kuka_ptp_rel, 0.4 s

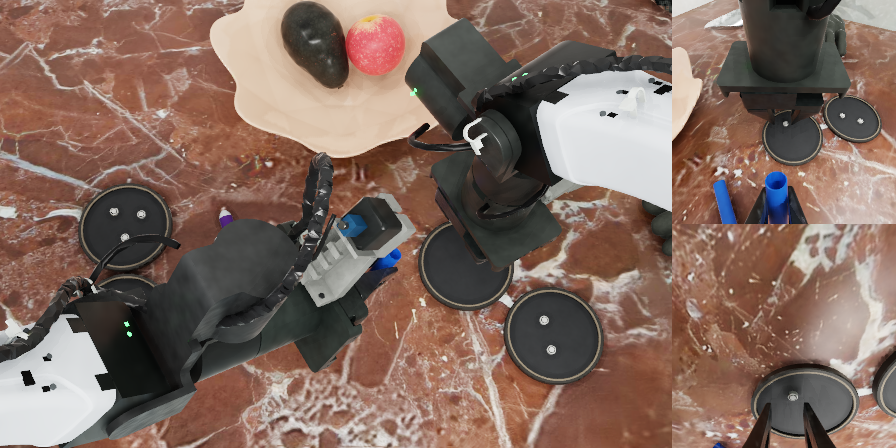R joints 35 104 63 -49 -1 95, 252 -118 28, 0 3 -100, -86 -50 -1, 23. L joints -59 85 26 28 0 0, 201 -26 88, 44 -73 -52, -85 -53 1, 13. Camera 4 2 718, 35 1 -94, 1 -100 -1

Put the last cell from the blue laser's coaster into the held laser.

R: PTP_REL {A1 0.01, A2 -0.10, A3 -0.15, A4 0.01, A5 -0.04, A6 -0.05}
R: GRIP(23.7)
L: GRIP(6.6)
